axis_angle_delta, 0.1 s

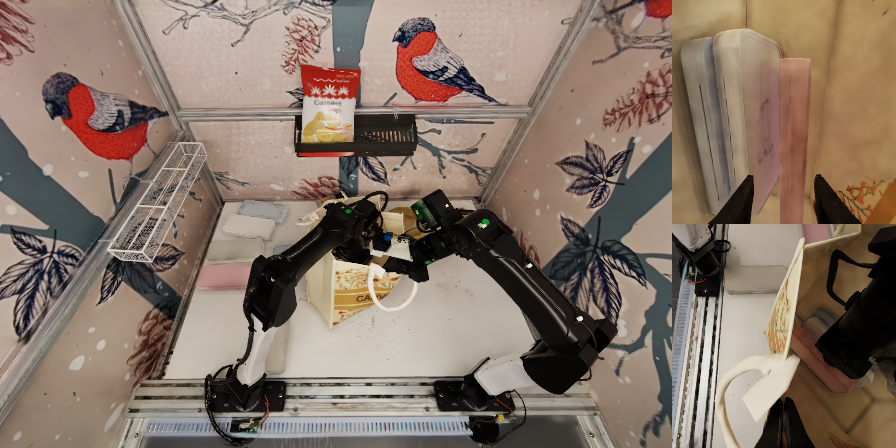R 218 -59 300, 4 64 -77, 100 -3 2, 4. L 328 2 146, 4 -16 -99, -75 -66 8, 42. Camera -124 58 887, 64 1 -77, 0 -100 -1

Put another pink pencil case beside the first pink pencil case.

right position: 0.0 0.0 0.0; rotation: 0.21 -0.83 -0.52 0.1; gripper: 0.0
left position: -1.7 0.9 -1.9; rotation: 0.53 0.85 0.00 8.9; gripper: 4.3
